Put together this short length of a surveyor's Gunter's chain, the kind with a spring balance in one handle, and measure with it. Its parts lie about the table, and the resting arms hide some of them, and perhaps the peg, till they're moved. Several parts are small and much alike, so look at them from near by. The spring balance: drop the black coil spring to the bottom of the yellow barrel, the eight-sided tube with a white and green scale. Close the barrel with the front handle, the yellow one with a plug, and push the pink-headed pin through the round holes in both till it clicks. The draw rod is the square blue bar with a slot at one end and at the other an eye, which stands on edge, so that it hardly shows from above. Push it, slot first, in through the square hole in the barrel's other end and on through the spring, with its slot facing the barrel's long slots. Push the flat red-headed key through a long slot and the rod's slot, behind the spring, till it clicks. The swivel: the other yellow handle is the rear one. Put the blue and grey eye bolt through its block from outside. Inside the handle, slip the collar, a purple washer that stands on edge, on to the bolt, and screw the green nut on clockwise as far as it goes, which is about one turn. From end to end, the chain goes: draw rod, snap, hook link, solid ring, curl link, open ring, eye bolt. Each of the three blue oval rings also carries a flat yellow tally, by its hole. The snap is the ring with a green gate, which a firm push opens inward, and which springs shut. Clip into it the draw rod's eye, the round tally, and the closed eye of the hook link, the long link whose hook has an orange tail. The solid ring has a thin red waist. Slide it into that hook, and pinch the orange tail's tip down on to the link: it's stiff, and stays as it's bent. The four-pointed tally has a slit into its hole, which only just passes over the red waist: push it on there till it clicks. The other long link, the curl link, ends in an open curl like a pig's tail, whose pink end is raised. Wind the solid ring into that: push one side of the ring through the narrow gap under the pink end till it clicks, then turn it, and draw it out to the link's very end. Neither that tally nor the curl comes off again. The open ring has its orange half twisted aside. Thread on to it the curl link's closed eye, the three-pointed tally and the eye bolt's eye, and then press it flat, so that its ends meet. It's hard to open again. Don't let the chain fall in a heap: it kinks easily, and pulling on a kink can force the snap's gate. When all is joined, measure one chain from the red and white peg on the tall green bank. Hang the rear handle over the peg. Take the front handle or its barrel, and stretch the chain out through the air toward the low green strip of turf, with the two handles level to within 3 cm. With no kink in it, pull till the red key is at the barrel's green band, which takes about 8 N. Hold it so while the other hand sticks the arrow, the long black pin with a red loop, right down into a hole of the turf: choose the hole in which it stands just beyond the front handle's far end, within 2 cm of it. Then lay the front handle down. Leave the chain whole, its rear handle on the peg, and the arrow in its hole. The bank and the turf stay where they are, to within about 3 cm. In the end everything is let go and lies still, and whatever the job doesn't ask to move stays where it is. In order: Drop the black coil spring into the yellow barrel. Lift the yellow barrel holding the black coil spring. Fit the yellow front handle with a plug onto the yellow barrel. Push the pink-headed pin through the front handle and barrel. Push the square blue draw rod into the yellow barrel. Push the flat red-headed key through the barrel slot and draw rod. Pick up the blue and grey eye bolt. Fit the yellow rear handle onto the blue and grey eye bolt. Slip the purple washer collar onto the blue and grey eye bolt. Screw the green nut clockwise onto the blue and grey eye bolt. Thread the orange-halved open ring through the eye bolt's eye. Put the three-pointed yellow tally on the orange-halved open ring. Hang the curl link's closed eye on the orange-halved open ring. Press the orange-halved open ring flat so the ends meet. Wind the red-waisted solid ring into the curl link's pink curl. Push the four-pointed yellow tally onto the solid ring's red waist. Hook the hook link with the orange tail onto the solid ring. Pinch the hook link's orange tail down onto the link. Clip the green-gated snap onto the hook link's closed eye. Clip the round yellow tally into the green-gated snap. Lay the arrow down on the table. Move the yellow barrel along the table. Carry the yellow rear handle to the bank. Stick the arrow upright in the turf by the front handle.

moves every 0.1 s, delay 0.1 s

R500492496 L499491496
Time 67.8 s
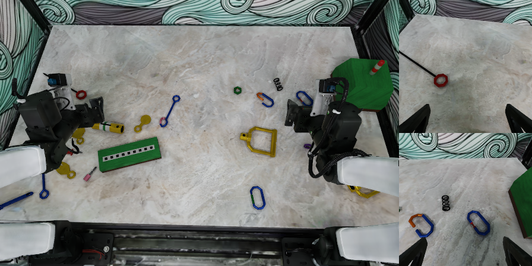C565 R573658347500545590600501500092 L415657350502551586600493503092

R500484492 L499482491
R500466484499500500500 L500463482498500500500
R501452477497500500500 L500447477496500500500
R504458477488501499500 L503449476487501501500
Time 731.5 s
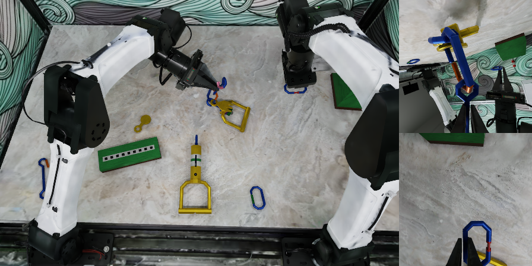C565 R562644355527594521509519402006 L510643349584543466547473584006

R481459499514483497496
R479456500515481496496
R485462501513485497496
R481458502515483497496 L500499500499499500495
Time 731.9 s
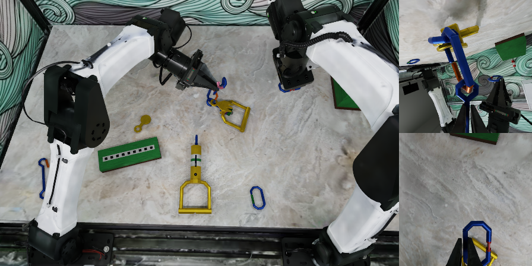C565 R555637352525591533527526407006 L510643349584543466547473584006

R479457502516482496496 L501499500498499500495
R484464501513486496496
R479460501515484496496 L500498499497499500495
R477458502517483496496 L500498499497498500495
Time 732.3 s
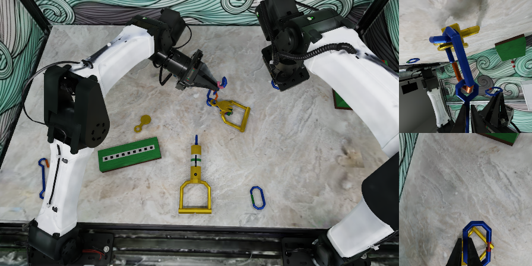C565 R548630351522587544543532415006 L510643349584543466547475585006

R473455500519480495496 L500497499496498500495
R468451499521478495496 L500496499496498500495
R469451501522478494496 L500495498496498500495
R469452502523479494496 L500495498496498500495
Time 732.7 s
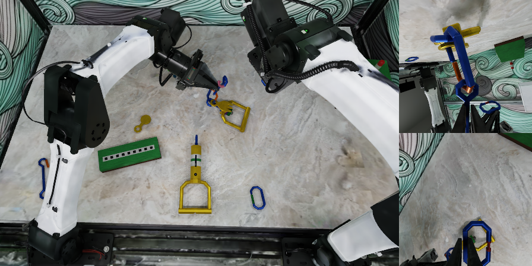C565 R538622348516580558562538431006 L510643349584543467545478586006

R470455503524480493496 L500494498496498500495
R469455504524480493496 L500494497496498500495
R469455504525481494496 L500493497496498500495
R469454505526481495496 L500493497496498500495
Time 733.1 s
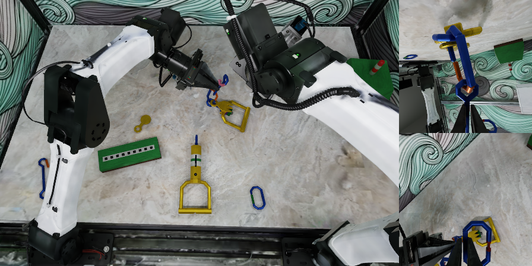C565 R527616346507567573581539456006 L511643349584542467544482588006

R470456505527482495496 L500493497497499500495
R470455505528482495496 L500492497
R470456506529483495496 L500493497
R470456505530483496496 L500492497
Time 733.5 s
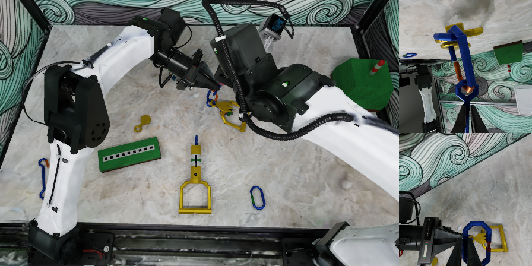C565 R519614345499556583591536477006 L511643349584542467543484589006

R471457505531484497496 L500492497
R472457505532484498496 L500492497
R473457505533485498496 L500492498
R474456505534486499496 L500492497
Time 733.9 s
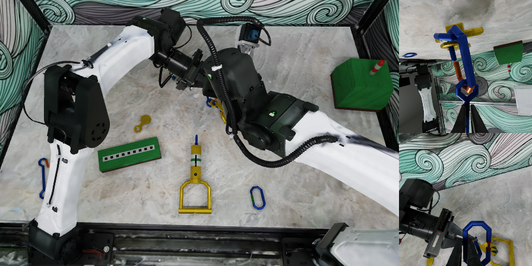C565 R510615345487538591597525503006 L511643349584542467543484589006

R476457504536487500496 L500492497
R477459504536488501496 L500492497
R480464504533490503496 L500492497
R481468504528492504496 L500492497
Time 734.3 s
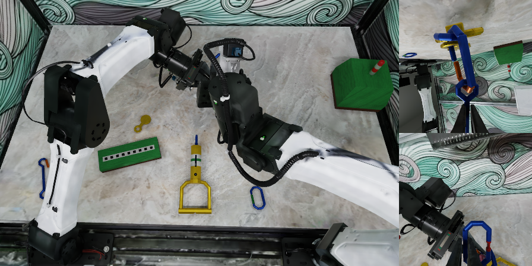C565 R506616345479520596597516518006 L511643349584542467543484589006

R484470502523493505496 L500493498
R486469500520494506496 L500493498
R489471499516495507496 L500494498
R490475499513496507496 L500494498
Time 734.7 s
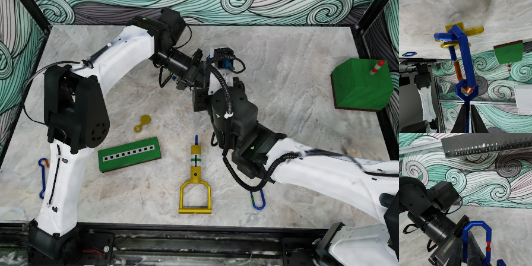C565 R503616346476508597597510523006 L511643349584542467543484589006

R492480499510496507496 L500494498
R493483499508496507496 L500494498
R494484499507497507496 L500494498
R494482499507497507496 L499494498
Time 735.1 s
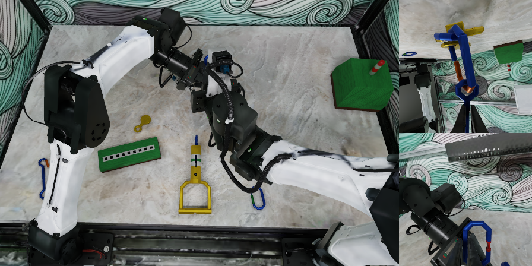C565 R502617346475505597597510524006 L511643349584542467543484589006

R494481499507497506496 L499494498
R495480499506497506496 L499494498
R496480500506497506496 L500493499
R496481500506497506496 L500493499
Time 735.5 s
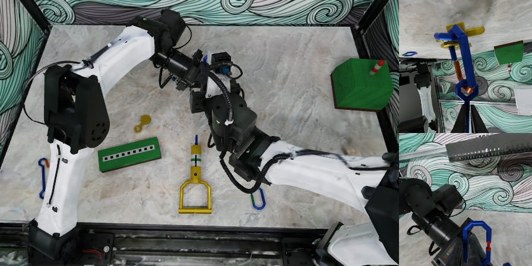C565 R501616346475504597596511524006 L511643349584542466543485589006

R496481500506497506496 L500492499
R496480500506497506496 L500492499
R496481500506497505496 L500492499
R496481500506497505496 L500492499
R496481500506497505496 L500492499
R496481500506497506496 L500492499
R496481500506497506496 L500493499
R497483500505498505496 L500495500
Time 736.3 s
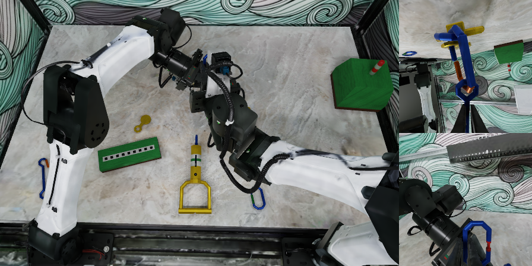C565 R501615346474503597596512525006 L511642349585542467543484589006

R497485500504498504496 L499498500
R498486500504498504496
R498486500504498504496
R497486500504498504496
R497486500504498504496
R498486500504498504496
R498486500504498504496
R498486500504498504496
R498486500504498504496
R498486500504498504496
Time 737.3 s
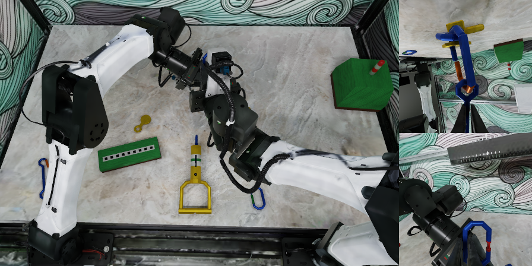C565 R501615346474502596596512526006 L511641349585542467543484589006

R498487500504499504496
R499489500503499503496
R500492501
R500494501
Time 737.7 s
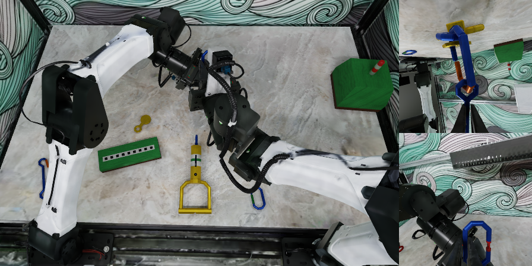C565 R500613346472500596595513527006 L511641349585542467543484589006

R500494501
R500495501
R500495501
R501495501
R501495501
R501495501
R501495501
R501495501
R500495500
R500495500
R500500501
R501505501500501500496
R502511502
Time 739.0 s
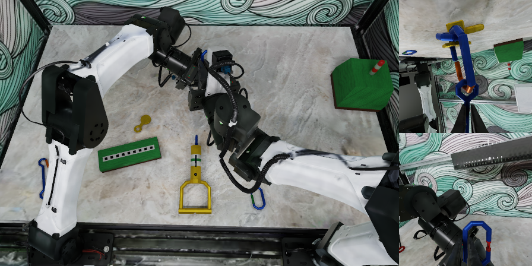C565 R500612346472498596595514528006 L511641349585542467543484589006

R503517504499502499496
R504523503499502498496
R504524502499502498496
R505517502
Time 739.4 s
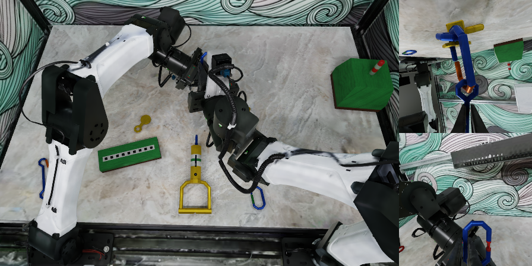C565 R500617346472499596595513528006 L511641349585542467543484589006

R505514501
R505511501
R505513501
R505516501
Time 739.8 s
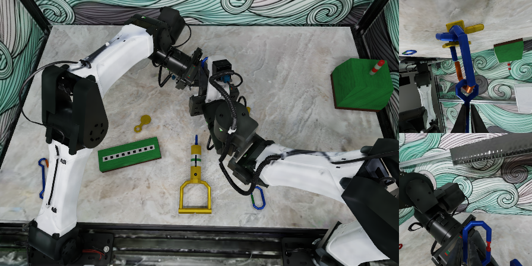C565 R500619346472498596595514528006 L511641349585542467543484589006

R505516501
R505516501
R505513501
R504510501
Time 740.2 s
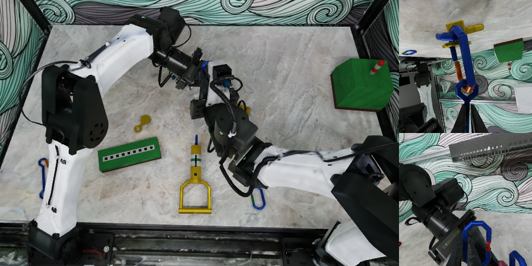C565 R501622345472498596595513528006 L511641349585542467543484589006

R504508501
R504507502
R504508502
R504509502
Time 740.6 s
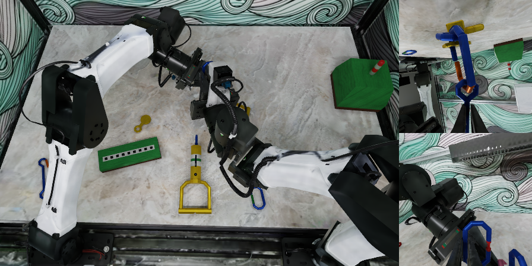C565 R501622345472497596595514528006 L511641349585542467543484589006

R504509502498502498496
R504509502498502498496
R503509502498502498496
R503509502498502498496
R503509502498501498496
R503509502
R503509501
R503509502498502498496
R506510503499503500496
R508511504499504501496
R509514503499503501496
R510515502499503500496
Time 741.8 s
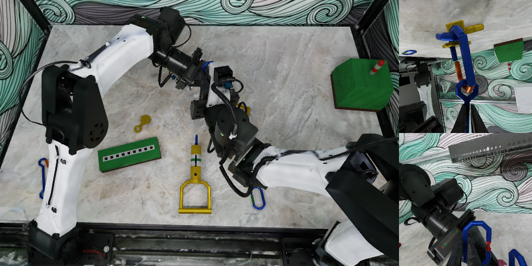C565 R501623346473497596595514528006 L511641349585542467543484589006

R510514501
R508513501
R507511501
R506509502
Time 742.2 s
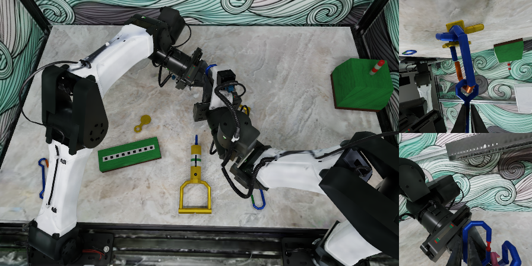C565 R503625345473496596595515527006 L511641349585542467543484589006

R505508502
R504508502
R504508501
R504509501
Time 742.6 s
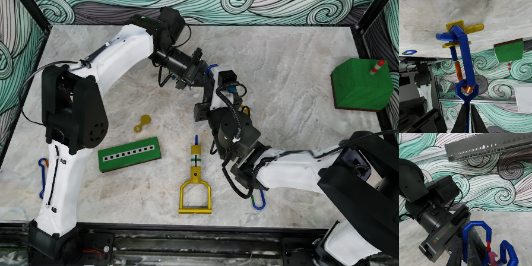C565 R503625346474496596595515527006 L510641349585542467543484589006

R504509501
R504509501
R504509501
R504509501
R503508501
R503505502
R502502501
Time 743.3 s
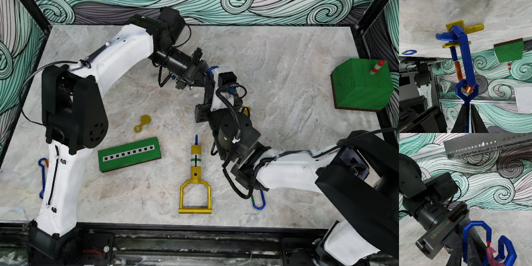C565 R503627346474497597596514526006 L510641349585542467543484589006

R502501501
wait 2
R501500499499501501496
R502499497498501501496
R503498495
R503497493
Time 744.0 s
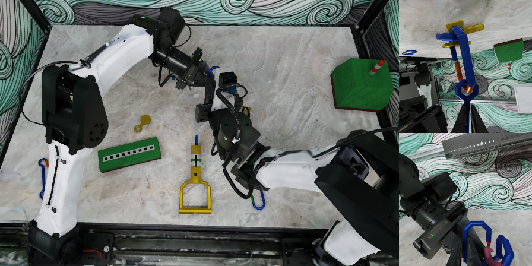C565 R504627346475498597596514525006 L511641349585542467543484589006

R503495492
R505494492
R505493491
R506492491
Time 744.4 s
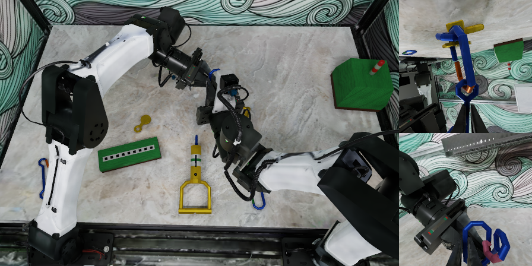C565 R505628344474499597596515526006 L511641349585542467543484589006

R506492491
R506491492
R506491491
R506491490
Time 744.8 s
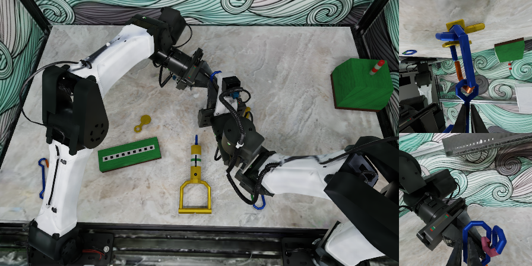C565 R505627342474500597596514526006 L511641348584542466544484589006

R505490492 L498500502
R504490494 L498500503
R504490496 L498500503
R504491496 L498500503
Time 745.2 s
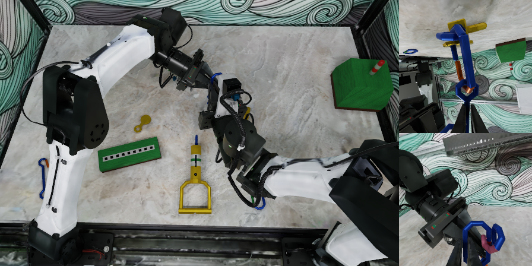C565 R506627341474500597596514526006 L511641348584542466544485589006

R504491496 L498500503
R504491496 L498500503
R504491496 L498500503
R504491497 L498500503
R503492498 L498500503
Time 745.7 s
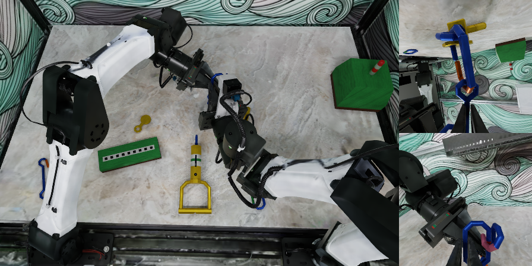C565 R506626340475499597596515525006 L511641348585541466543484589006

R501494499
R501496500
R500496500
R500495500
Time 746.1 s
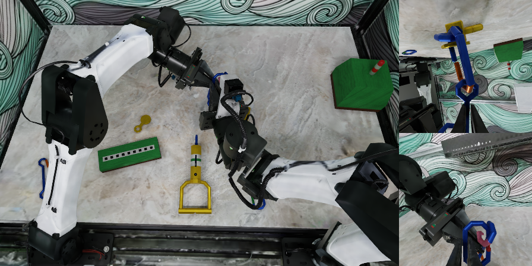C565 R507626340476500597596514524006 L510641349585541467543484589006

R500495500
R500495500
R500495500
R500495500
R500495500
R500496500
R499496500
R499496500
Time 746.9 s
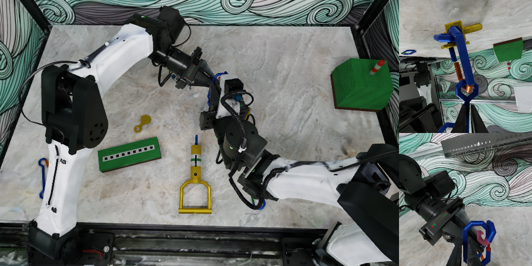C565 R507626340476500597596514524006 L510641349585541467543483589006

R500496500
R499496500
R499501500500500501496
R498505499500501500496
R500508498496501499496 L501502499502500501495
R502511496492500498496 L501502498504501502495
R504512496488499497496 L501502499505501503495
R505510496485498496496 L499502499506501504495
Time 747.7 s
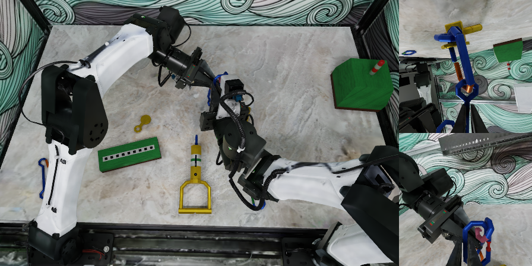C565 R507627339477505597596515522006 L511641349584542467543483589006

R505510496483498496496 L499502500508502504495
R502509496482497496496 L498501501509501505495
R500509497482497496496 L498500502509501505495
R500508497482496496496 L497500503510501505495
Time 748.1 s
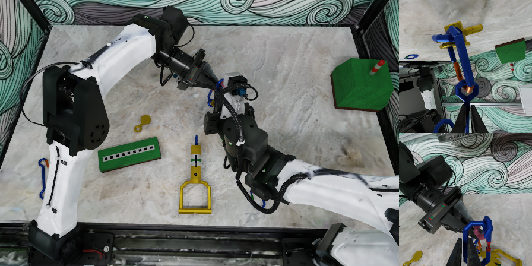C565 R509627337475521594596516522006 L511641348582547468546479586006

R501508497482496496496 L498500503510501505495
R502508496481496496496 L498500503510501505495
R503507496481496496496 L498500503510501505495
R503506496481496496496 L498499503510502505495
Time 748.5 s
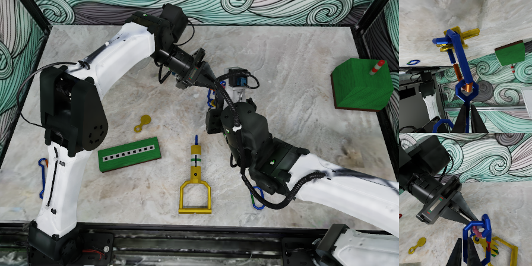C565 R510628335473537589596517522006 L511642348580551470547475585006

R503505496482496497496 L498499503510502505495
R503505495482497497496 L499500502510502505495
R502505494481496497496 L499501501510502505495
R502504493481496497496 L499501501510502505495
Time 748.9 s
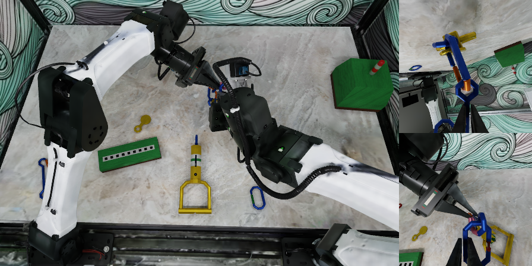C565 R511628334472549582596518521006 L510642349578556472549472582006

R501503495486496498496 L500500501508502504495
R499504495490497499496 L500501501506501503495
R498505497494498499496 L500501501504501502495
R497502498496498500496 L500500501504501501495
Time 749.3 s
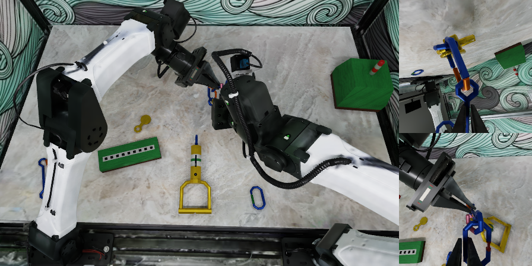C565 R512629333472558576596518521006 L510642349577559474551469580006

R496499500498498501496 L501499500503501501495
R496498501 L501499501503500501495
R496498501 L501499501503500501495
R496498501 L501499501503500501495
R496498501 L501499501503500501495
R496498501 L501499501503500501495
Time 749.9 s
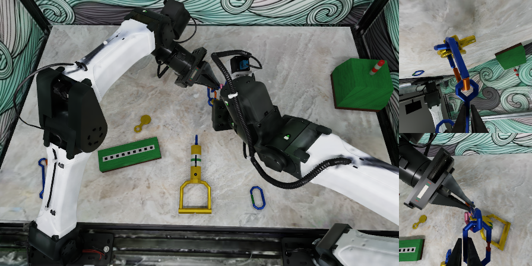C565 R512630333472559576596518521006 L510642349576559474551469580006

R496498501 L501499501503500501495
R497498501
R498499501
hold
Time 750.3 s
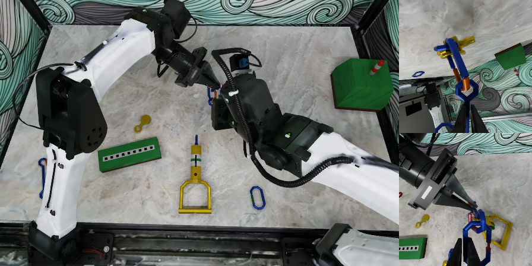C565 R511628333470559575595520522006 L510642349576560475551468580006

hold
hold
hold
hold
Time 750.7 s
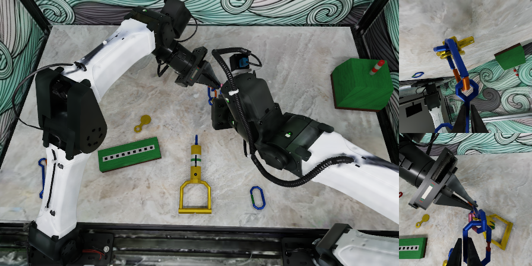C565 R511628333470559575595520522006 L510641349576560475551468579006

R499502501
R499502501
R499502501
R499502501
R500502500495499499496 L500500499501501501495
R501502499491498498496 L500500499503501501495
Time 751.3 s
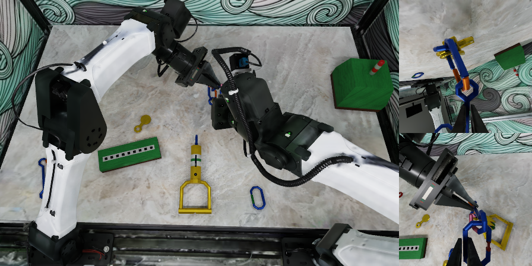C565 R511628333470560575595520522006 L510642349576560476551467579006

R503502497487497498496 L500499499505501502495
R504504494486496497496 L500499499506502503495
R506506493485496497496 L500500500506502503495
R507507492484496496496 L500501500506502504495
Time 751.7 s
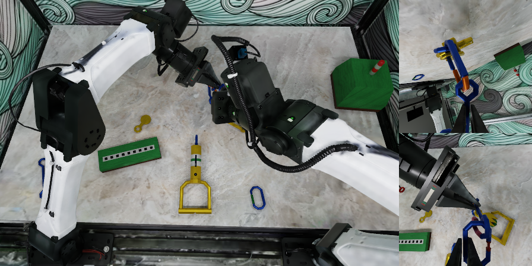C565 R511627333468568566595522523006 L511641349575563478553465577006

R507508492483496496496 L500501500507502504495
R507507492483496496496 L499500500508502504495
R507506491484496496496 L499499500508503504495
R507506490484495495496 L499500499508503504495
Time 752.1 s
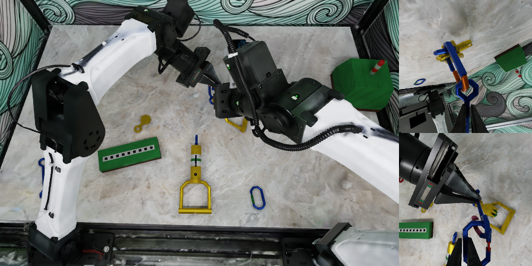C565 R512627332466577554594525522006 L511641349573566481555462574006

R508506490484495494496 L500501499507503504495
R508506490484495494496 L500501499508503504495
R509506490484494495496 L499501499508502504495
R509506489484494495496 L499501499508502505495
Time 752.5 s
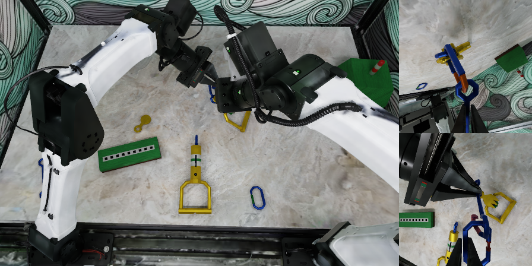C565 R512627331467585540594526522006 L511640349570569484557458571006

R509505489484494495496 L500501499508502505495
R509505490484494495496 L500501500508503505495
R510504488484494495496 L499502499507503505495
R511504487484494495496 L499503499507503505495
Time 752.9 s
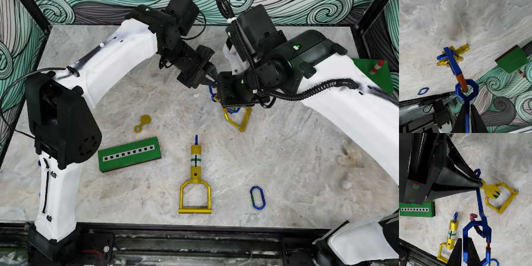C565 R514626330467591524593528522006 L511640349567573489560455566006

R510504487488495496496 L499503499505502504495
R509504489492496496496 L498503500504502503495
R507505491495497497496 L497504500502501502495
R505505493496497497496 L497503501
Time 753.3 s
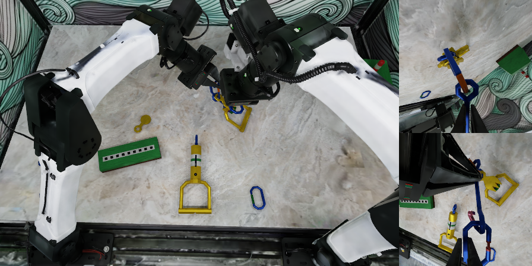C565 R515626329468593518593528522006 L512640348566574490561454564006

R505505494497498497496 L497503501
R504504495497498498496 L498503502
R504505495497498498496 L498503502
R504504495497499498496 L498503502
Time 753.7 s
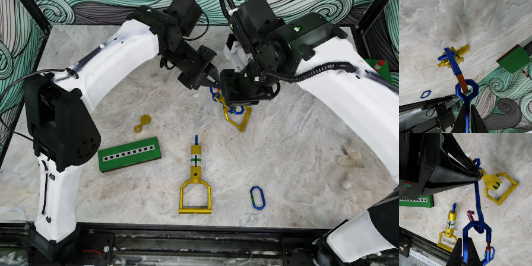C565 R515626329468593517593528523006 L512640348566574490561454564006

R504504495497499498496 L498503502
R504504495497499498496 L498503502
R504504495497499498496 L498503502
R504504495497499498496 L498503502
R504504495497499498496 L498503502
R504503496498499498496 L498503502
R503502496 L499502501
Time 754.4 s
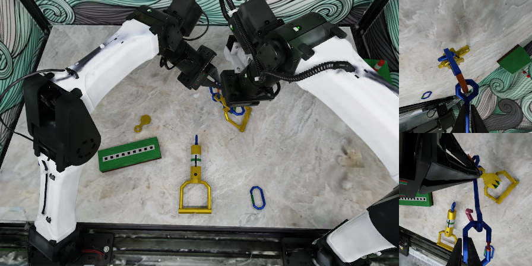C565 R516626328469594516594527523006 L511640348566575490562454563006

R502502497 L499502501
R502502497 L500502500
R502502497 L499502500
R502502497 L499502500
R502502497 L499502500
R502502497 L500502500
R502502498 L500502500
R502502498
R501501498 L499502500
R501501498 L499502500
R501501498 L499502499500500501540
